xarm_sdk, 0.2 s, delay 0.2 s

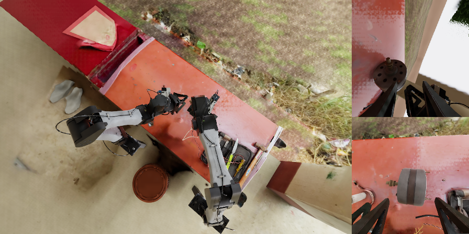R 389 42 140, 52 11 -85, 4 -99 -10, 92. L 375 153 145, 86 -38 -34, 40 8 91, 50. Camera 124 16 894, 19 15 -97, 63 -78 0
right.set_servo_cartesian([389.0, 42.0, 139.7, -173.0, -31.1, -1.4])
right.set_gripper_position(844)
left.set_servo_cartesian([375.1, 153.1, 145.0, 110.5, 12.7, 70.7])
left.set_gripper_position(464)

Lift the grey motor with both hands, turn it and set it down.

right.set_servo_cartesian([380.7, 3.7, 175.4, -170.2, -32.5, -5.9])
right.set_gripper_position(850)
left.set_servo_cartesian([347.4, 147.7, 180.7, 104.3, 11.8, 66.7])
